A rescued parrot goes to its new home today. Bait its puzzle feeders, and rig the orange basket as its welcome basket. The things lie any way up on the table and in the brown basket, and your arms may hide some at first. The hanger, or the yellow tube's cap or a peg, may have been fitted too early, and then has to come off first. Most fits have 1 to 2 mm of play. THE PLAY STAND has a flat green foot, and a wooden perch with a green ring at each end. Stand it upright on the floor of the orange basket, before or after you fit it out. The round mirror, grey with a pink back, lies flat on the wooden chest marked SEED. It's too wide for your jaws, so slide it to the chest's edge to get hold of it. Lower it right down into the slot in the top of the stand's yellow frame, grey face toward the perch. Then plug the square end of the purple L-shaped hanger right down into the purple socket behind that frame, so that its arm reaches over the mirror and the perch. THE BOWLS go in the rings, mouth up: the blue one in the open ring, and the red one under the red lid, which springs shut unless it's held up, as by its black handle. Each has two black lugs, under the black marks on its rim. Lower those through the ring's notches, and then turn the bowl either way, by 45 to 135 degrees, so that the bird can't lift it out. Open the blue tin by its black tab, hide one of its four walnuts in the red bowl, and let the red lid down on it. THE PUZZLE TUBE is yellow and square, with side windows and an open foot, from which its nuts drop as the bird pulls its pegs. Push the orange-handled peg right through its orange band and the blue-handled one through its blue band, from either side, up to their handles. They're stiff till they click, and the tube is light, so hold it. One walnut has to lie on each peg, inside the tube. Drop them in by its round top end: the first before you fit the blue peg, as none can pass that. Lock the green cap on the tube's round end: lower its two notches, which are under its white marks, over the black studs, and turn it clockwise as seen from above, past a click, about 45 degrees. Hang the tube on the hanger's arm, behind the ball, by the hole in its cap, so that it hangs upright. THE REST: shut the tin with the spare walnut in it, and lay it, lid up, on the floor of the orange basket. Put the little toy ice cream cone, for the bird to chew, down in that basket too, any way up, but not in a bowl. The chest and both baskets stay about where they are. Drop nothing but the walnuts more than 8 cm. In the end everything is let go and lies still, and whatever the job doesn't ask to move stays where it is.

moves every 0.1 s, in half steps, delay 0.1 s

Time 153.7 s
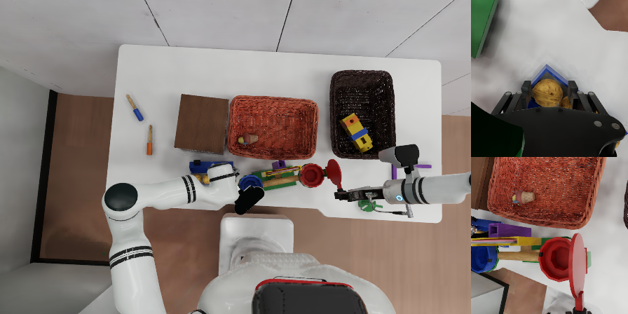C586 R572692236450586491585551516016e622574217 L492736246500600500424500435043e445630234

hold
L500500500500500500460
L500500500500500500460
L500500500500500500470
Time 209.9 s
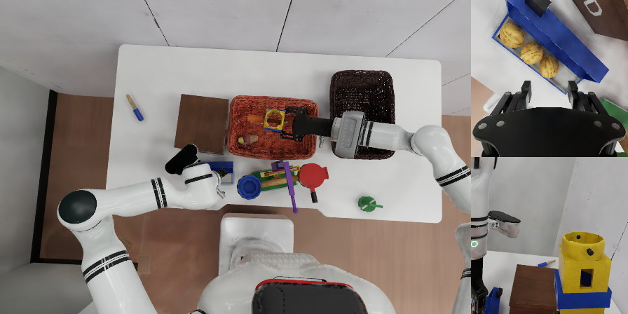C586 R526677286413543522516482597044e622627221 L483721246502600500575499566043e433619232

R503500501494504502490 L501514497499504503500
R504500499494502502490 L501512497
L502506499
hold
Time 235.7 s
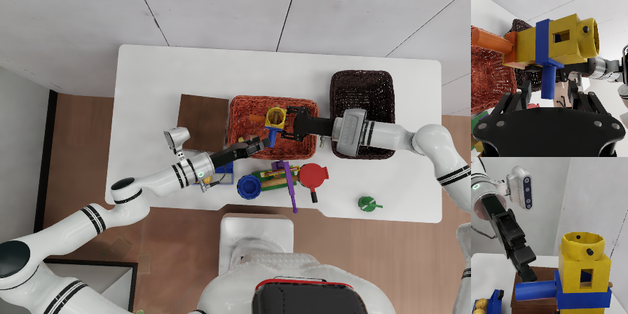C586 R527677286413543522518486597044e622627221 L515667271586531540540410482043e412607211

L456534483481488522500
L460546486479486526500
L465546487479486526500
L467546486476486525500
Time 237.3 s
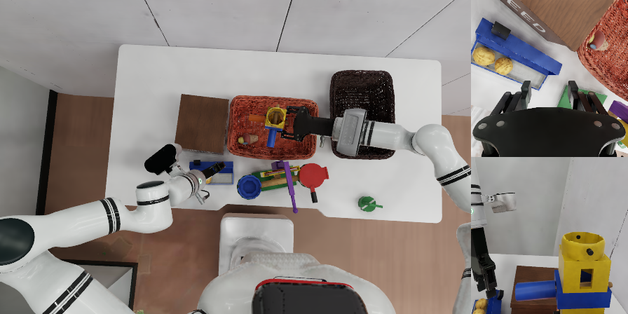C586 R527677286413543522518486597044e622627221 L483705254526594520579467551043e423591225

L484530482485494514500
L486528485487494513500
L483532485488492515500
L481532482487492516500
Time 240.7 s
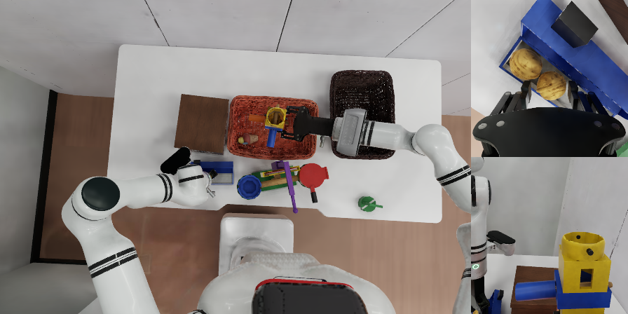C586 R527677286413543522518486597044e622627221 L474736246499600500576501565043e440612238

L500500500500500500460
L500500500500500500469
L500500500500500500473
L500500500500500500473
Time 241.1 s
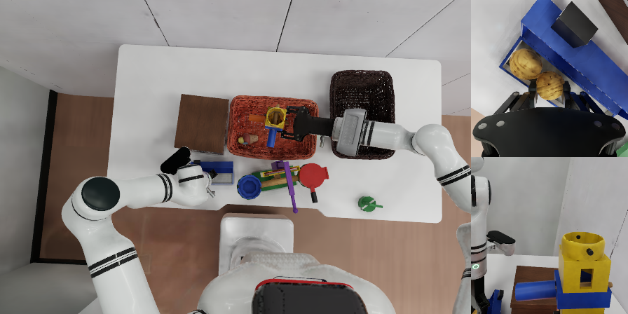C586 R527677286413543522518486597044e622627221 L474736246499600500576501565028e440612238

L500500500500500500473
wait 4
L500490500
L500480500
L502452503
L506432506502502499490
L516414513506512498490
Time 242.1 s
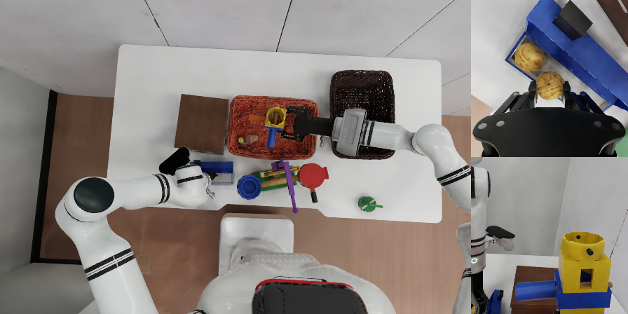C586 R527677286413543522518486597044e622627221 L474730245500600499576501565028e439607238

L524404515511522498490
L538396521514530496490
L540394521515532497490
L541392526516532499490
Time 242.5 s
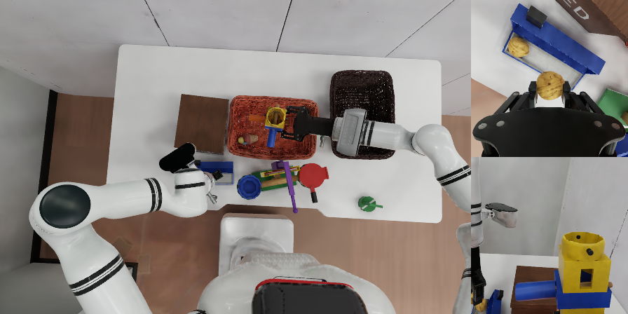C586 R527677286413543522518486597044e622627221 L479714247502600504584496553028e439595237

L540392524518534498490
L541392526518532498490
L539392527519532500490
L541394533519532500490
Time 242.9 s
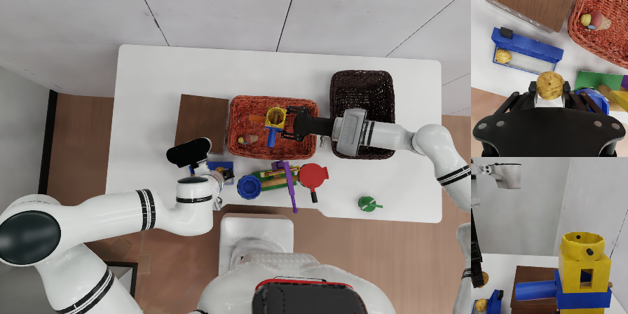C586 R527677286413543522518486597044e622627221 L489690251506599515595490528028e440579232

L541396533519532500490
L541400538519530500490
L542402539522532500490
L545408543520532501490
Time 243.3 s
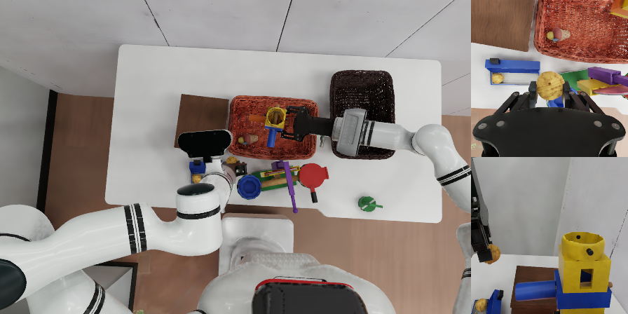C586 R527677286413543522518486597044e622627221 L497670258511596525599488502028e441569227

L546412544519530500490
L549420549519530500490
L548426552519532500490
L552436554517532501490
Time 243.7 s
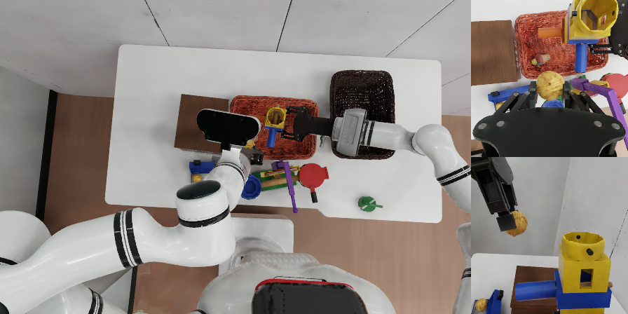C586 R527677286413543522518486597044e622627221 L507654267518592535597490477028e442565225

L553446556516530502490
L548466548513526501490
L537484535507518500490
L526494526504514499490
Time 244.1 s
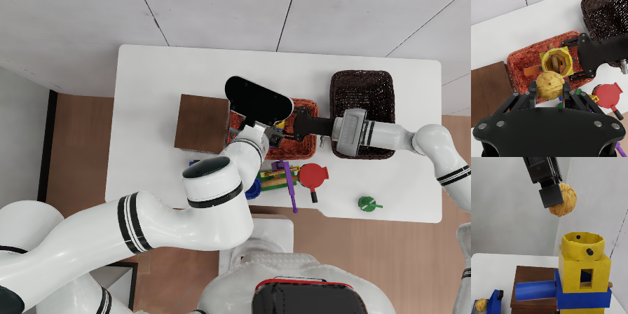C586 R527677286413543522518486597044e622627221 L516644278524588540590495457028e446566227

L519496518504508499490
L512506511
L509514506500504500490
L508516505
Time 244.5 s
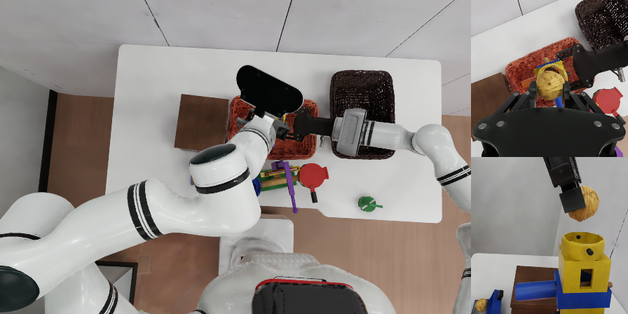C586 R527677286413543522518486597044e622627221 L520645281527587540587496452028e447568229

L505514504
L505514504
L505514504502502499490
L503512505
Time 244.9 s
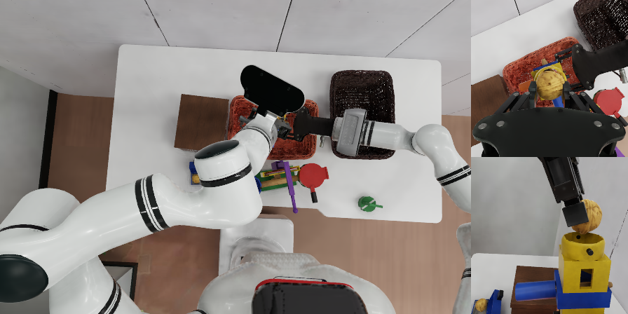C586 R527677286413543522518486597044e622627221 L521648282527587540587496450028e448569230

L503508501
hold
hold
hold
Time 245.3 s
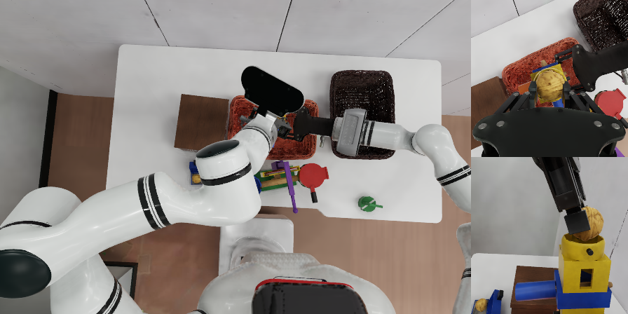C586 R527677286413543522518486597044e622627221 L521649283528587540586496450028e448570231

hold
L500500500500500500532
L500500500500500500532
L500500500500500500527
L499500498500500500508
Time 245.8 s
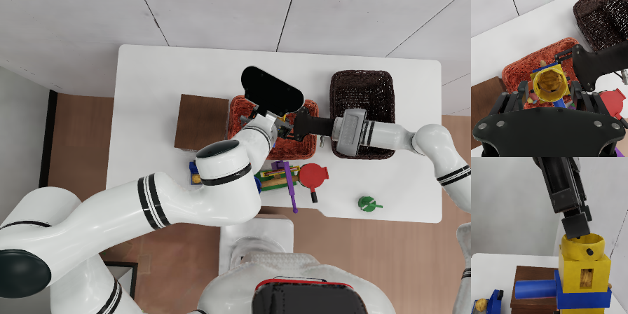C586 R527677286413543522518486597044e622627221 L521649283528587540586496450050e448570231

hold
hold
hold
R516508502504502499490 L495488496
R530518506507506500490 L492478491
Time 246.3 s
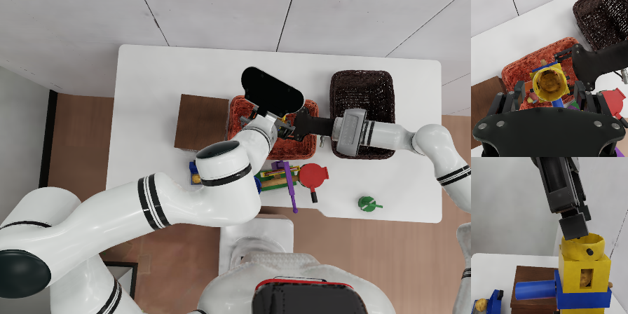C586 R527677286413543523518485597044e623627221 L521649282528587540586496450058e448569231

R556510502510504501490 L491464482
R570494497514502500490 L490454478502504499500
R559490495510502501490 L494460483
R550478484508496502490 L496474483503508498500
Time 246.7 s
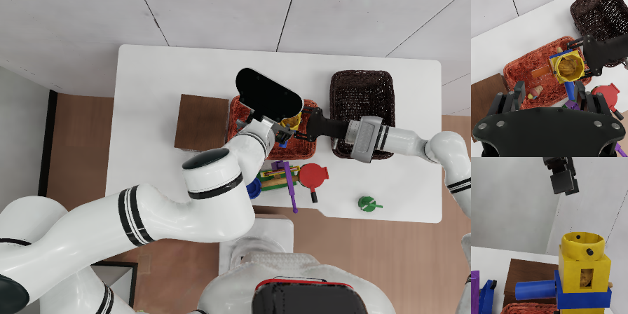C586 R537677287413541528520477595044e627629216 L519642279529587540586495449058e445567228

R546460475510488501490 L505480478503514498500
R548454475510488501490 L505482478502514496500
R547454469512486500490 L510490479504518495500
R541452461512484500490 L512496478506522494500
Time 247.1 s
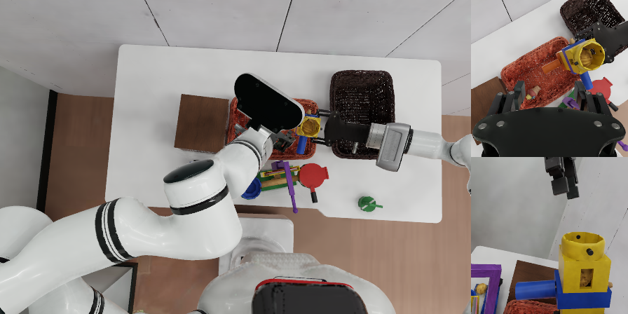C586 R545671283411538525514471595044e632627212 L520638275533586539581495442058e442566225

R537454462509482499490 L512500478505522492500
R533456455508478497490 L514500477505524492500
R529454450509474496490 L517500475505526492500
R520462458509480496490e504484499 L513500480505520492500
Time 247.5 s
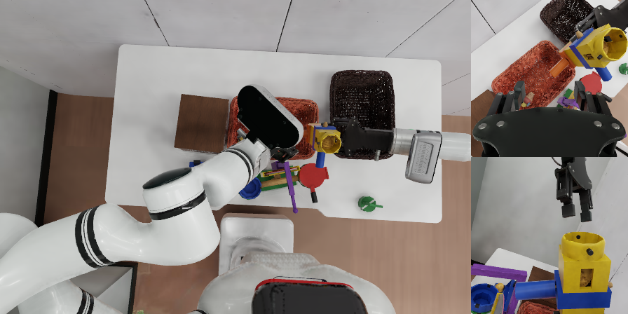C586 R552662275408537515501464593044e635622210 L523638271544582536570495428058e436568223

R518468455509476496490e502486503 L514502477505522492500
R520476439510468493490 L517500472506530491500
R517478434509466492490 L521500467506534491500
R513482436509466492490 L520502468506534491500
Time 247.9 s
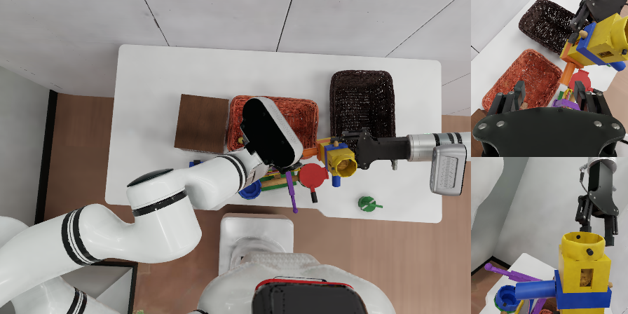C586 R556654263408540498480457588044e635617212 L527637265556577529551496414058e431572222

R510494439510464489490 L521504467505534490500
R507500438508464487490 L521506467505532490500
R504506440507466488490 L521504467505532490500
R504512440507466488490 L520502465505534490500
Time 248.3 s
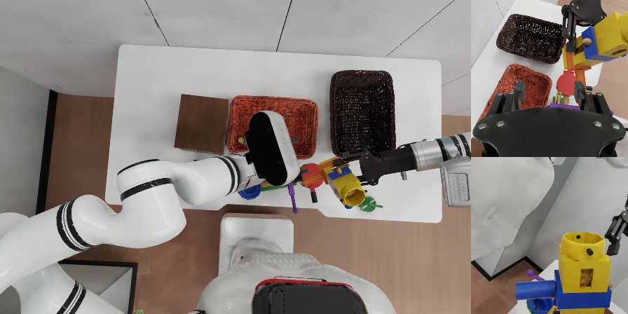C586 R558653252413546481459454579044e634613215 L531637259566573520530499405058e427578223

R501518442508464487490 L519504466503534491500
R499522443508464487490 L519504466503534491500
R498528446506464487490 L520502465506534491500
R498530446506464487490 L520502465506534491500
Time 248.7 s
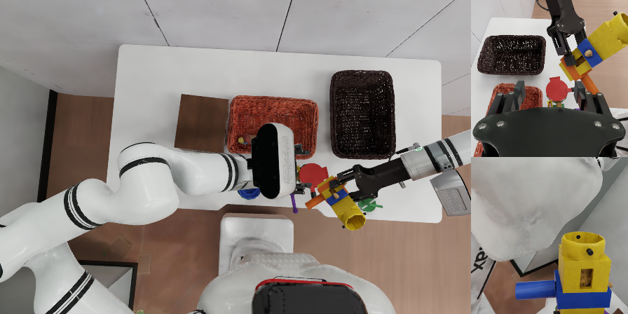C586 R558657240424554464438454564044e631611218 L535637253574567506504504400058e426588226

R498518468505478492490 L520500465506534491500e514556525
R500506488501494497490 L519500466506534491500e519554526
L518502465508536490500
L518500465506534491500
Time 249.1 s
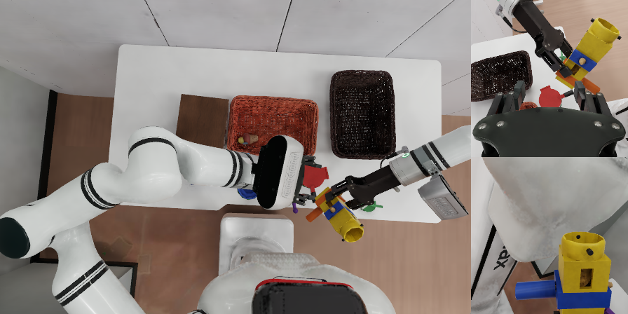C586 R558660234433559455426457552044e628611221 L539637246577563490477512404058e429598231

L518500465506534491500
L519498466509536492500
L520498465509536492500
L520496465510536489500
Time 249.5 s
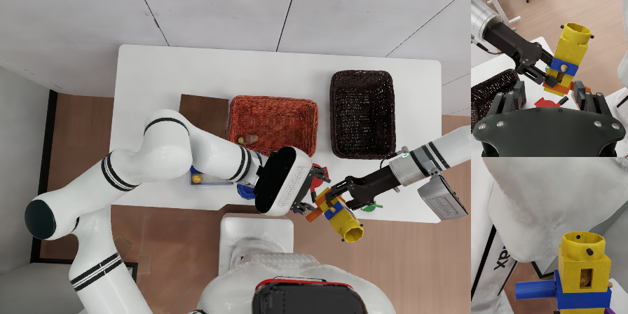C586 R558660234433559455426457552044e628611221 L542638240576560475455521413058e435604235

L520498465510534489500
L518500469507530493500
L514500477505520497500
L513502484503510498500
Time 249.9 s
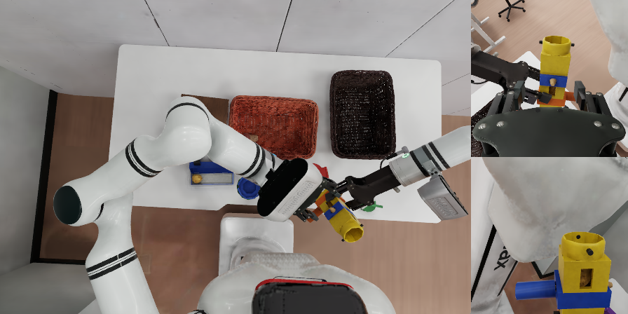C586 R558660234433559455426457552044e628611221 L545638234573557462439529426058e442607239

L513506487
L511508488502504499500
L511508488502506499500e515516505
L512506490502506499500e518516505
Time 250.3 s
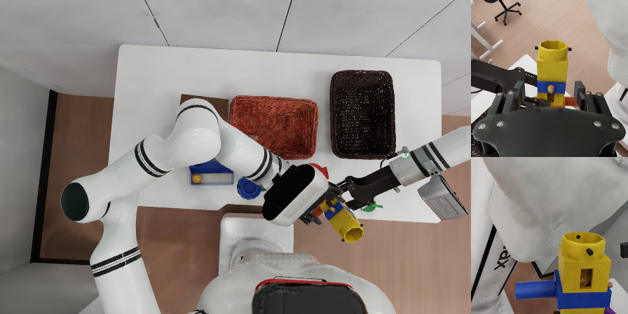C586 R558660234433559455426457552044e628611221 L547639232572557461437531429058e444608240

L514506488
L509504492500504500500
L506502494
L502500496
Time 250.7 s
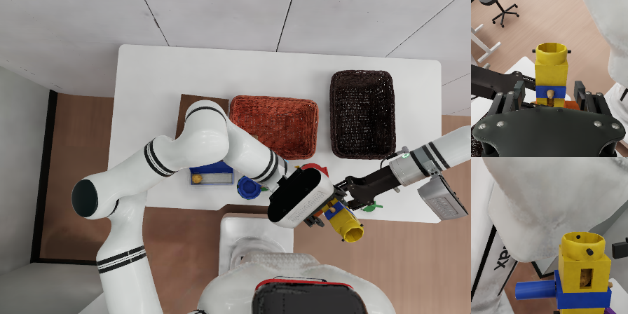C586 R558660234433559455426457552044e628611221 L549640231571557459435531431058e447610241

hold
hold
L516512487
L528522481499502498500
L527522480
